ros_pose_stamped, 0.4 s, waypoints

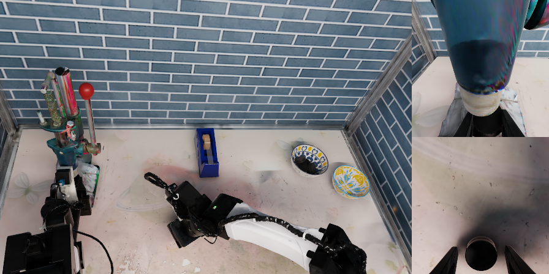R 379 80 17, 31 18 -93, 50 -87 0, 56. L 506 370 65, 98 2 -21, 2 -100 0, 33. Camera 3 194 888, 61 -19 -77, -12 -98 14
right_pose: {position: {x: 0.3794, y: 0.0804, z: 0.0171}, orientation: {x: -0.949, y: -0.255, z: -0.178, w: 0.047}}
right_gripper: {position: 0.0561}
left_pose: {position: {x: 0.5061, y: 0.3704, z: 0.0653}, orientation: {x: -0.777, y: -0.008, z: -0.630, w: 0.005}}
left_gripper: {position: 0.0331}

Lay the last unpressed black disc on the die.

right_pose: {position: {x: 0.3794, y: 0.0804, z: 0.0171}, orientation: {x: -0.948, y: -0.258, z: -0.179, w: 0.046}}
right_gripper: {position: 0.0562}
left_pose: {position: {x: 0.5131, y: 0.3748, z: 0.0634}, orientation: {x: -0.778, y: -0.018, z: -0.628, w: 0.009}}
left_gripper: {position: 0.0196}
